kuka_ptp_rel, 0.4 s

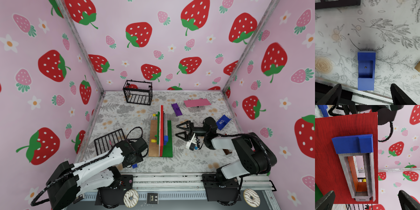R joints 18 87 22 58 -68 -92, 240 -64 181, 6 100 -4, 8 4 100, 91. L joints -50 60 32 -60 -8 -70, 107 209 56, 11 5 -99, 34 -94 -1, 70. Camera -117 65 878, 62 -1 -78, -1 -100 0

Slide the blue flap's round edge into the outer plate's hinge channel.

R: PTP_REL {A1 -7.61, A2 -10.06, A3 3.86, A4 -24.54, A5 4.07, A6 -1.26}
R: GRIP(51.0)
L: GRIP(69.8)
